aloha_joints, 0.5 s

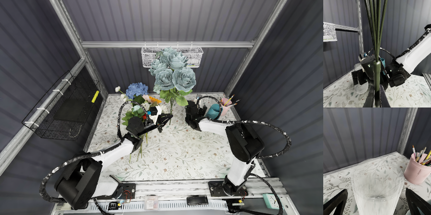R joints 27 109 63 23 55 16, 489 -206 162, 85 -48 -23, -48 -87 3, 94. L joints -31 82 38 55 37 -7, 297 8 292, 37 -92 16, -93 -37 1, 7. Camera -51 59 790, 63 -1 -78, -2 -100 0
[-0.533, 1.433, 0.672, 0.961, 0.638, -0.129, 0.07, 0.475, 1.903, 1.103, 0.409, 0.955, 0.285, 1.00]

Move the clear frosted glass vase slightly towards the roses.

[-0.533, 1.433, 0.673, 0.961, 0.638, -0.129, 0.00, 0.430, 1.940, 1.133, 0.463, 0.892, 0.248, 1.00]
